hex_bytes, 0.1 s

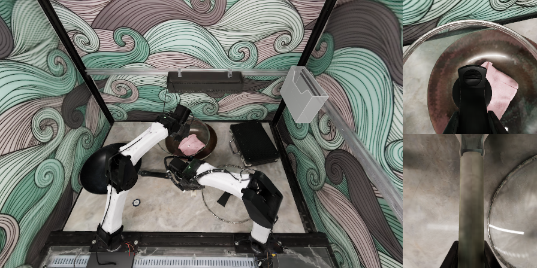R -44 773 355, -1 96 30, 100 -1 9, 26. L -110 690 622, 4 79 61, 98 8 -17, 31. Camera 880, -1 76 65, 100 1 0

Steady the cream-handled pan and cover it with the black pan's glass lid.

800800800800800800FFF7FC7FE7FD800800800FFF
